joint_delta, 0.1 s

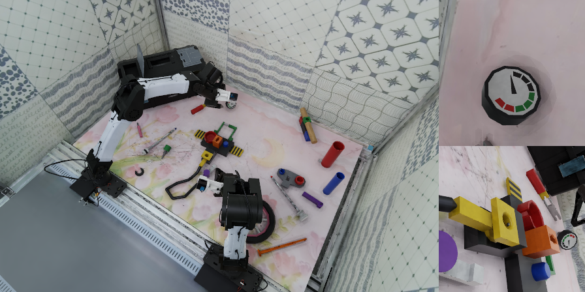R joints 29 101 8 76 -25 -69, 258 -80 63, 55 79 -28, 55 -8 83, 0. L joints -20 134 114 -31 -1 60, 571 98 89, 58 -21 -78, -81 -25 -53, 63. Camera -131 -339 964, 46 30 -84, 54 -84 0

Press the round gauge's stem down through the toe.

R500500500500500501500 L505510512499516535501
